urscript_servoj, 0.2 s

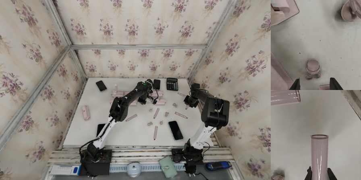R joints -16 108 72 -41 7 24, 371 -423 51, 19 -16 -97, -64 -77 0, 19. L joints -40 149 139 -72 -2 75, 413 -34 45, 14 -6 -99, -89 42 -16, 42. Camera -133 56 875, 63 -2 -77, -2 -100 1
servoj([-0.2735, 1.8848, 1.2574, -0.7165, 0.1173, 0.4219]) # right
rq_move(202) # right
servoj([-0.7031, 2.5978, 2.4337, -1.2593, -0.0404, 1.3172]) # left
rq_move(139) # left

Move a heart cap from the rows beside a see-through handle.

servoj([-0.2708, 1.9098, 1.2287, -0.6649, 0.1193, 0.4266]) # right
rq_move(218) # right
servoj([-0.7001, 2.6389, 2.4092, -1.1930, -0.0385, 1.3205]) # left
